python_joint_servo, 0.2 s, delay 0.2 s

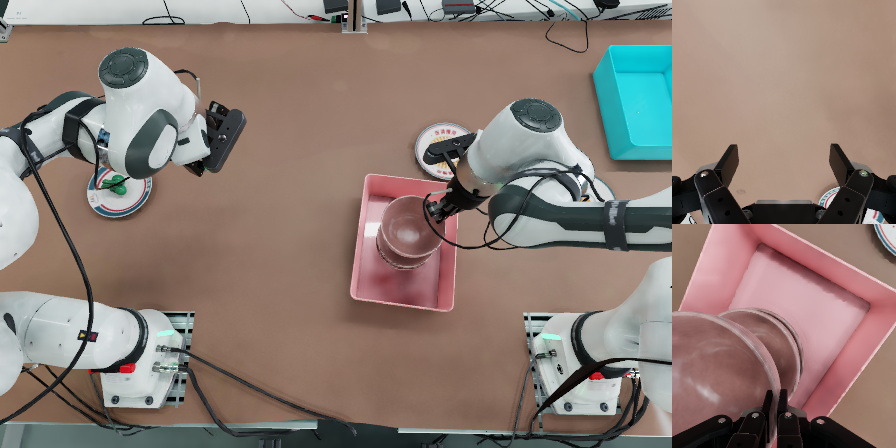R joints 73 -20 -26 -152 3 140 24, 254 -185 198, -8 18 -98, 37 -91 -20, 7. L joints -8 -24 -21 -149 -12 137 96, 393 302 253, 17 -8 -98, -87 45 -19, 88. Camera -44 25 1046, 32 2 -95, 1 -100 -2
right.servo_j([1.280, -0.342, -0.448, -2.658, 0.049, 2.436, 0.427])
right.gripper.move(0.007)
left.servo_j([-0.133, -0.417, -0.372, -2.607, -0.201, 2.399, 1.675])
left.gripper.move(0.088)

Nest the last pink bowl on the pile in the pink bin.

right.servo_j([1.322, -0.261, -0.487, -2.681, 0.092, 2.531, 0.384])
right.gripper.move(0.000)
